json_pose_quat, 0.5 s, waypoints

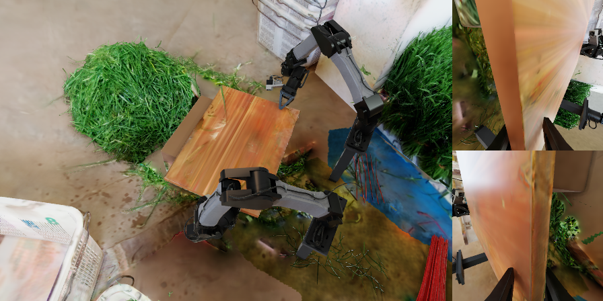R 348 -263 281, 6 81 -58, 8 -59 -81, 34. L 303 260 291, 5 -82 -57, 4 -57 82, 36. Camera 102 691 1365, 27 -48 -83, -87 -49 0
{"right": {"position": [0.348, -0.263, 0.281], "rotation": [0.455, -0.889, -0.023, -0.044], "gripper": 0.034}, "left": {"position": [0.303, 0.260, 0.291], "rotation": [0.464, 0.885, 0.028, 0.013], "gripper": 0.036}}

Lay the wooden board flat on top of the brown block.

{"right": {"position": [0.421, -0.251, 0.325], "rotation": [0.513, -0.843, 0.029, -0.160], "gripper": 0.027}, "left": {"position": [0.397, 0.263, 0.326], "rotation": [0.509, 0.839, 0.064, 0.182], "gripper": 0.028}}
